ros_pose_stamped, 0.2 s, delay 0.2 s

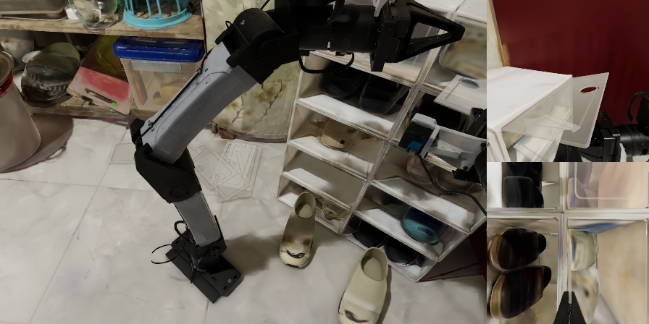R 293 -11 498, 87 49 -7, 7 2 100, 2. L 253 66 608, 48 -88 7, -88 -48 2, 0. Camera -196 5 786, 50 45 -74, 67 -74 0
right_pose: {position: {x: 0.2928, y: -0.0112, z: 0.4976}, orientation: {x: 0.373, y: 0.630, z: 0.590, w: 0.338}}
right_gripper: {position: 0.0019}
left_pose: {position: {x: 0.2531, y: 0.0656, z: 0.6082}, orientation: {x: 0.591, y: -0.341, z: 0.625, w: 0.380}}
left_gripper: {position: 0.0000}

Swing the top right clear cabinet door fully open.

right_pose: {position: {x: 0.2777, y: -0.0113, z: 0.5056}, orientation: {x: 0.372, y: 0.614, z: 0.598, w: 0.357}}
right_gripper: {position: 0.0000}
